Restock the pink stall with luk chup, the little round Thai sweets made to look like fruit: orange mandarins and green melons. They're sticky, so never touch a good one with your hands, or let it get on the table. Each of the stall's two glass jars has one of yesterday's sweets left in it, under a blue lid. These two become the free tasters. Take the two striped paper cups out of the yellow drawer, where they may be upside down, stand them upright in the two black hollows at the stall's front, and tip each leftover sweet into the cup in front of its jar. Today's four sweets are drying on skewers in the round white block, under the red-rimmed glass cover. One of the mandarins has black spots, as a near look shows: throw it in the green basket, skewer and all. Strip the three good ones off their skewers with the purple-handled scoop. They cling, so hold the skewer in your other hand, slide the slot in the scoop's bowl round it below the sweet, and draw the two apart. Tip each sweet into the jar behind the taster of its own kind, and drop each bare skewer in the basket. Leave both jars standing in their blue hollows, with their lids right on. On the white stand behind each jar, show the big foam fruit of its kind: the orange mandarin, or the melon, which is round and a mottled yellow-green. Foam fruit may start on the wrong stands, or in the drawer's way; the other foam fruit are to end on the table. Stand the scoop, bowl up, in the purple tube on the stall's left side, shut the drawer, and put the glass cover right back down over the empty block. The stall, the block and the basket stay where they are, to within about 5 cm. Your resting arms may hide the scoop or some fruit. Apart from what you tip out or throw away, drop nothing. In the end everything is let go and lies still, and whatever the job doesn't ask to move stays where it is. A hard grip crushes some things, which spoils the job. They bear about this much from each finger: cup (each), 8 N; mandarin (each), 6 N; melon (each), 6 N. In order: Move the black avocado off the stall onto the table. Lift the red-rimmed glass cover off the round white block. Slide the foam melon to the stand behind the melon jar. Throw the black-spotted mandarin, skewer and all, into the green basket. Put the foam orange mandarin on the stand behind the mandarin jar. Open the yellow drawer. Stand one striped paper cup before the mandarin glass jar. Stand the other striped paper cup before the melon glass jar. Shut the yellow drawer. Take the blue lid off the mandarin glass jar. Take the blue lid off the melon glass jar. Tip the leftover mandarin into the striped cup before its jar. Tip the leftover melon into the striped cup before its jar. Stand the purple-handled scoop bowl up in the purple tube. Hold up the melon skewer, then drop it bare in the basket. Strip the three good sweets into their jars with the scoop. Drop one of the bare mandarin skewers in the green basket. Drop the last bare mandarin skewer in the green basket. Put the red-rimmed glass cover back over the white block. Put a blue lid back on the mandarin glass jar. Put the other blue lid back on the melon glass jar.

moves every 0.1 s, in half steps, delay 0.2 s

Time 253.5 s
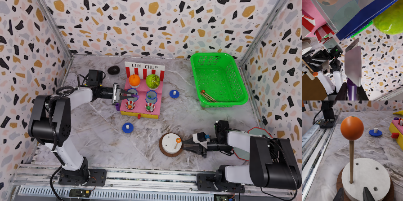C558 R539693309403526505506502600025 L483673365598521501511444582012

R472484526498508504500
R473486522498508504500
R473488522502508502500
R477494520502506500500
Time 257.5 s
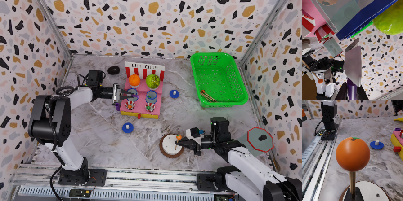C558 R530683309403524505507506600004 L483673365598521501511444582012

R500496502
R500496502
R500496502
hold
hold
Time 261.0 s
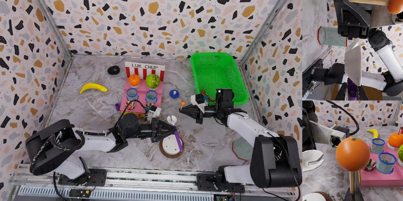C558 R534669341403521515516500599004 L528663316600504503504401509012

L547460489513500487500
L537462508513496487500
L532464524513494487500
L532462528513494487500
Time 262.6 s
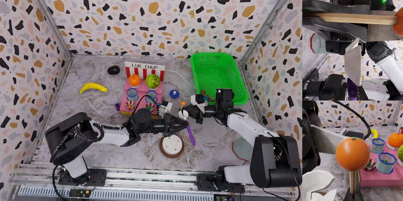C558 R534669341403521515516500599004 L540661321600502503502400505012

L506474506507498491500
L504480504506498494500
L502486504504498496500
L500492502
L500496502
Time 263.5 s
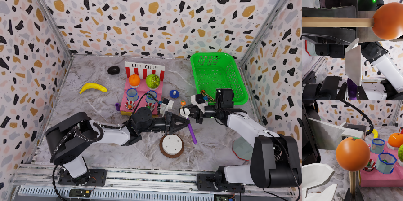C558 R534669341403521515516500599004 L541657321600499503499400502012

L500500502
L498502504
L498502506
L497502510
L497502514
L497502516
L497502514
L497502510
L497502510
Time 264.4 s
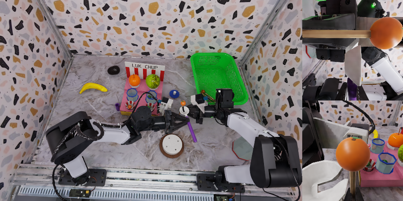C558 R534669341403521515516500599004 L541657323600498505498400501012

L497504510
L497504512
L497504512
L497504510
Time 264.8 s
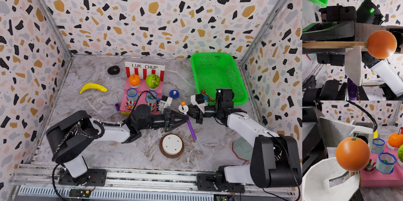C558 R534669341403521515516500599004 L540657326600498506498400501012

L497502510
L495504512
L497504512
L497506508
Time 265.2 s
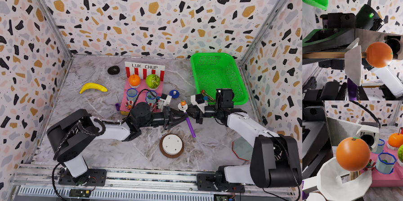C558 R534669341403521515516500599004 L540657328600498506498400501012

L498506500
L498504498
L500504498
L500504498
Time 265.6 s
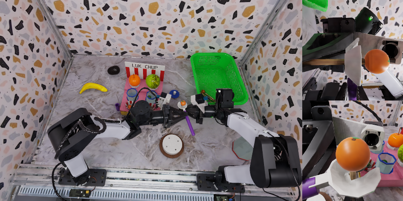C558 R534669341403521515516500599004 L539657329600498506498400501012

L498504498
L498506500
L500506500
L500506498
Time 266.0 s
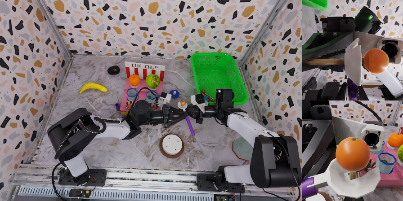C558 R534669341403521515516500599004 L539657329600498505498400501012

L500504498
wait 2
R500510500502500500500
R500518502504500500500
R500526502
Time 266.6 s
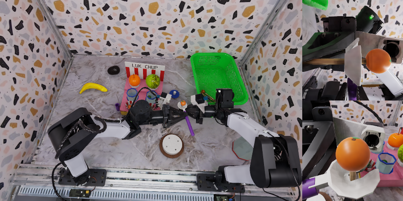C558 R534669341403521515516500599004 L539657329600498504498400501012

R500532498
R500532494
R499530492
R500530494
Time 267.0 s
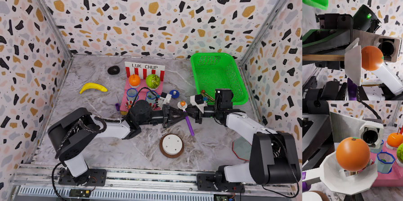C558 R534671342403520516516498599004 L539657329600498504498400502012

R500530494
R500530494
R499530492
R501532492
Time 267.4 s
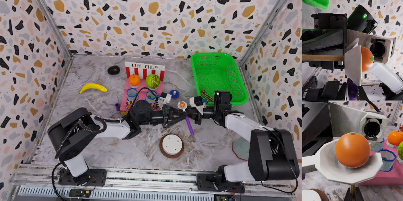C558 R534674343403520516515497599004 L539658329600499504499400502012

R501532492 L500496500
R501532492 L500496500
R501530492496502500500 L500496500
R501530490494502500500 L500496500
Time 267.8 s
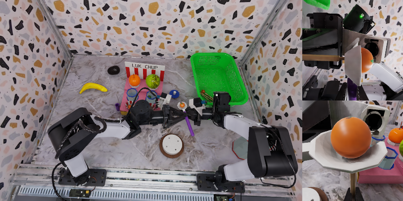C558 R534676343403520516515497599004 L539658329600499504499400503012

R501526492494502500500
R502520494
R502516494
R501514492494500498500
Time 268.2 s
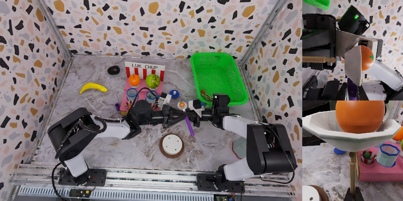C558 R534679342403520516515497599004 L539658329600499504499400502012

R501514490494500498500
R501514490492500499500
R501512492494500500500
R501510492
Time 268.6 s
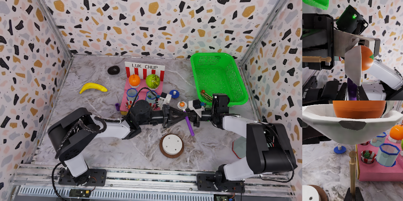C558 R534680342403520516515497599004 L539657329600498504498400502012

R500506494
hold
hold
hold
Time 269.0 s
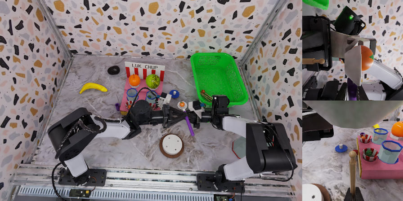C558 R534681341403521515516500599004 L539657329600498504498400502012

R512502501496500498500 L486498493
R526506502490498497500 L473494486
R539478513488500495500 L456494497500504500500
R542450521489502493500 L445486512500508500500
R527452508492500495500 L457484517502508498500
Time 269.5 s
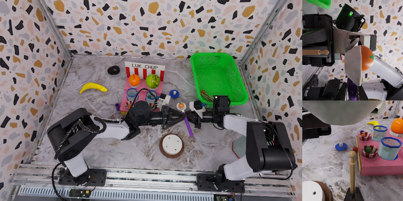C558 R536682342404522515516502599004 L538659329600499504499400503012

R528456506491502493500 L449494517498508498500
R537456512491504489500 L443506516496510500500
R542454521495504486500 L439506518496508500500
R550462531495504482500 L437502520496506498500
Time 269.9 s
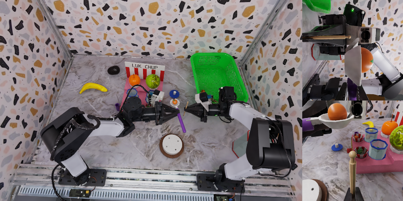C558 R542675347404525517518503598004 L532657333600499504499400502012

R554478528489504481500 L439500510498508498500
R562484534489506479500 L437504510496508498500
R545490519489504483500 L452500503498508498500
R545494519491504483500 L454500503496508498500
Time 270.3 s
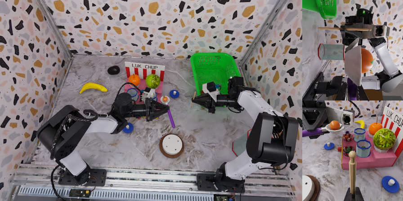C558 R551666355407531522523500597004 L521661340600500504500400505012

R552498525491504481500 L452504503496508498500
R567496542493506478500 L443512512494506500500
R556498534493504482500 L453512509494506500500
R554512528493502482500 L454514507492508503500
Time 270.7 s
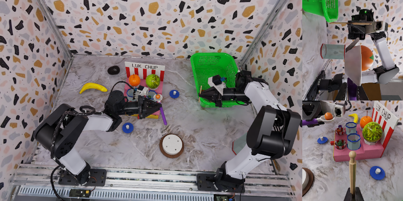C558 R558665360410537524526500597004 L514662343600500504499400506012

R556524526493502482500 L450520507490508503500
R569530536493504482500 L443530514488506505500
R556524526495502484500 L453530509486506505500
R552534523495500486500 L454532507486506503500
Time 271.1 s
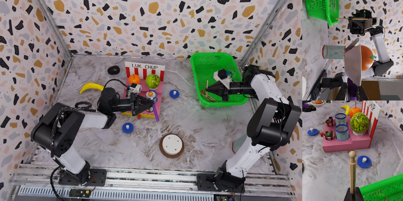C558 R568665368414544527529498596004 L506662347600499504499400507012

R549544517493500486500 L451534509486508503500
R560556522493500486500 L441536518486506503500
R547548515493500488500 L455528511486506503500
R541544511493500492500 L453526511488506503500
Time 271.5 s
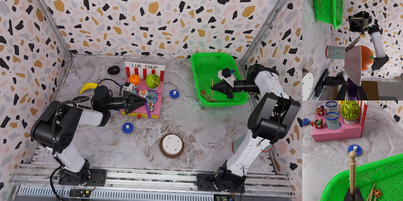C558 R577670374418549529531496595004 L498665351600500505500400509012

R535540510492500495500 L447528518490504503500
R533534512492502495500 L447530524490502503500
R524524504492500497500 L455548523490500503500
R510512497494500496500 L465562516492500503500
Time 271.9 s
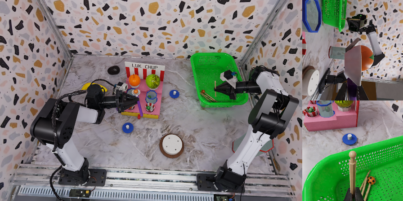C558 R585679378420552529532497595004 L488670356600501507500401514012

R504502496 L478552507492502503500
R502500494 L486538503494502500500
R502500494 L494524496496504500500
R502500494 L496522494480504501500
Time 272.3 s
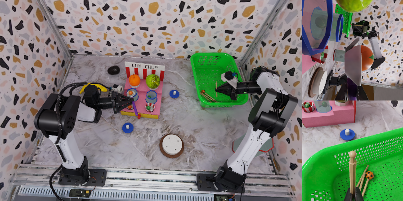C558 R587681378420553529533498594004 L482678360599503510501402519012

R502500494 L496520494462504505500
R502498496 L498512496450504505500
L498502496446504506500
L498490496448504505500
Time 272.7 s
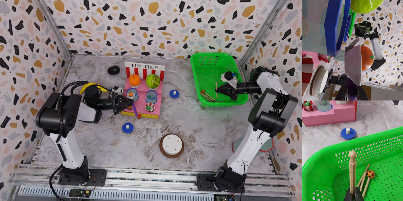C558 R587681378421554528533499595004 L482681360599505509502404526012

L496490494446502506500
L496488494448502505500
L496486494450502505500
L496486496456502505500
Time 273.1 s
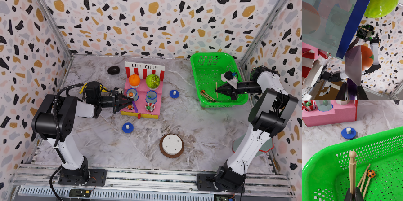C558 R587681377421555528532499595004 L482679361599509507505411545012

L496486496462502505500
L496488496468500502500
L498488496472500502500
L496488496472500502500
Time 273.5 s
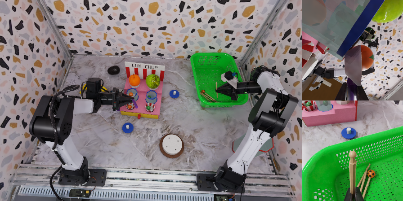C558 R587681377421555528533499595004 L482677362599512505507419558012

L496486498472500502500
L496486496470500502500
L496486496470500502500
L496486496470500502500
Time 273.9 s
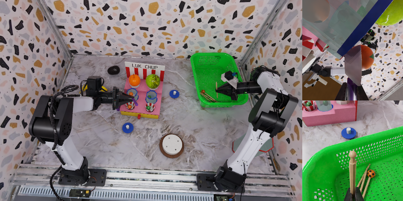C558 R587681377421555528533499595004 L483677363599514503508424565012

L498486496472500502500
L496486496472500502500
L498486498472500502500
L498486498470500502500
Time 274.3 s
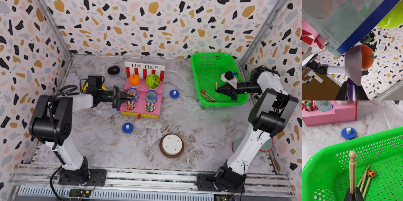C558 R587681377421555528533499595004 L483676364599515502509430571012

L498488498470500504500
L498490498472500504500
L498490500474500502500
L498496496478500501500
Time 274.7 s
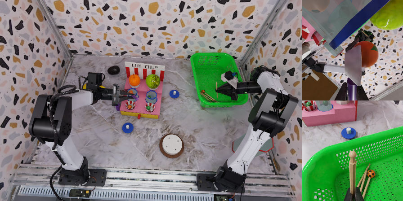C558 R587681377421555528533499595004 L483673365599516501510436576012

L498500494482500501500
L498504494482500501500
L498502494484500501500
L498502494486500499500
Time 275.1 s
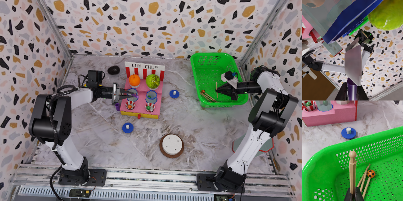C558 R587681377421555528533499595004 L483672366599517501510439578012

L498502494486500499500
L498502496488500499500
L498502496490500499500
L498500498494500498500
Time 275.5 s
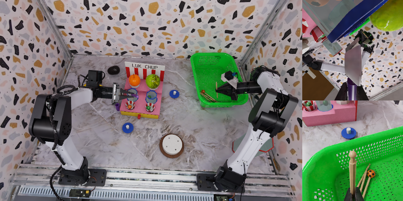C558 R587681377421555528533499595004 L483672366598517500510441580012

hold
hold
hold
hold
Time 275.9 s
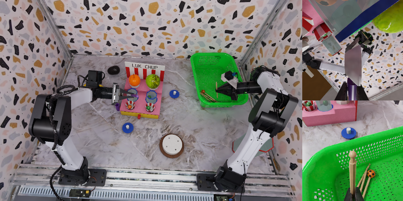C558 R587681377421555528533499595004 L482673365598518500510444582012

hold
hold
R498500500500500500522 L500490496504502502500
R498500500500500500522 L498480494506502504500
R498500500500500500515 L496482496519502509500
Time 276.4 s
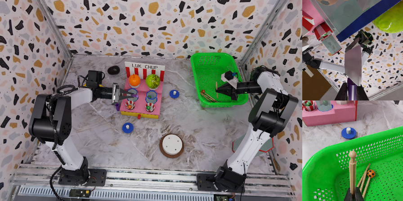C558 R587681378421555528533499595008 L482673365599517500510444582012

L492488499531502512500
L488492499543500515500
L484492501549498519500
R509486487496514500500 L482490503558498522500
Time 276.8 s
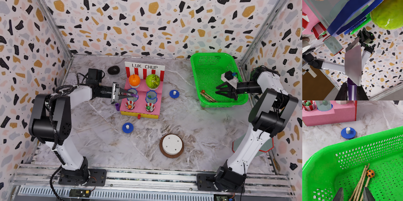C558 R587681378421555528533499595026 L482671365598519499512440579012

R518472477494530500500 L482490505562498524500
R525454456492542501500 L482492505562500526500
R532428446498548496500 L482496505562500526500
R528432462502540494500 L486498503550500523500
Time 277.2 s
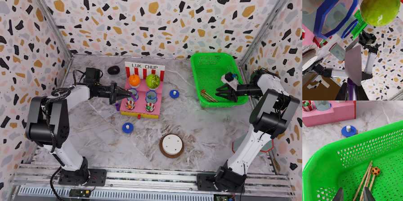C558 R588682375422555531539504592026 L480671365597526504517425563012

R525444456498540494500 L484498503550498523500
R527458450494542494500 L482500501552498523500
R523472452492536497500 L484502499543498521500
R527464448494538494506 L484500503547498521500
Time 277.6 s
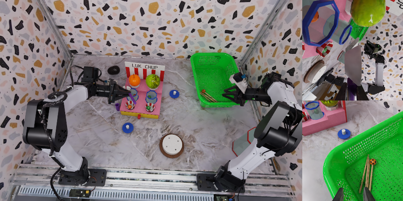C558 R592672367431556546557504582026 L478670366594532509524414545012

R528464442491542493506 L484500505552498523500
R521478451492534495500 L486500505545498519500
R524474446491538493500 L484496505549498521500
R526476440492542495500 L482496507556498522500
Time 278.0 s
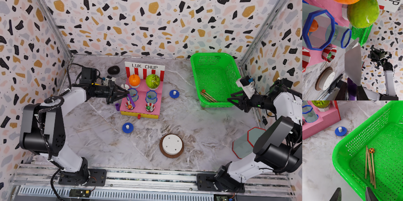C558 R595667357441558556572506569031 L477670366592536515531410530012

R533478426490552495500 L478496507562498524500
R535472424493554492500 L479494509564498526500
R535476426491554491505 L479494511566498526500
R533484424489554493505 L479492511568498526500
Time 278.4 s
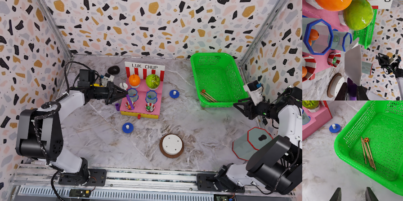C558 R599663347455562564585508553031 L475671365589539522538408511012

R533494422488554495505 L479492511568498526500
R531500418488554497500 L477490514570496527500
R529504418488552497500 L477486516572496527500
R529506418488552497500 L477484516572496527500
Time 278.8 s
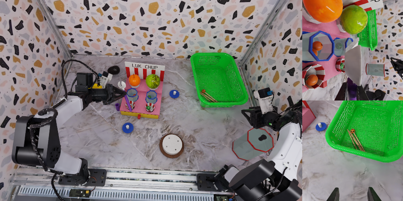C558 R603659337473564572595505531037 L473671365587540529545411490012

R529510418490552497500 L477482516572498525500
R529512418490552497500 L477482516572498525500
R529518420490550497505 L477482516572496525500
R531520422490550497505 L479480513572496527500
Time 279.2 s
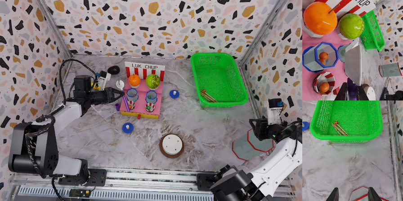C558 R608658325494567574600504505038 L471671365583539539552421467012

R529522430490544497500 L479476513574496527500
R526522438492538497500 L477474516574496525500
R515516461494524496500 L475474516574494525500
R507512480494512496500 L475474514574494525500
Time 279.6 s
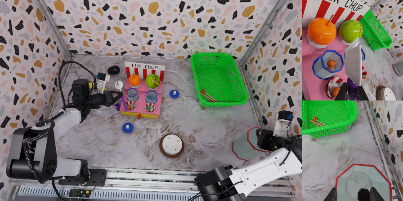C558 R614660311516569570597503475042 L469672365580535548559440446012

R501506492496504494500 L477470514576494525500
R502504494496502494500 L477466514576494525500
R504504494496502494500 L477466512576494525500
R504504494496502494500 L477468512574492525500
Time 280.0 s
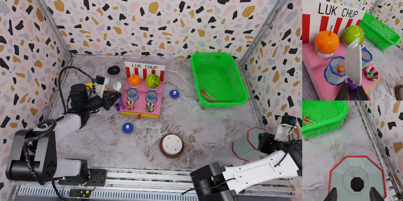C558 R615661308521570568595502468042 L466672365578528556562462432012

R502504496 L479474509564492522500
R502502498 L481480509553492519500
L481492509537492514500
R504498502 L482500507525492510500
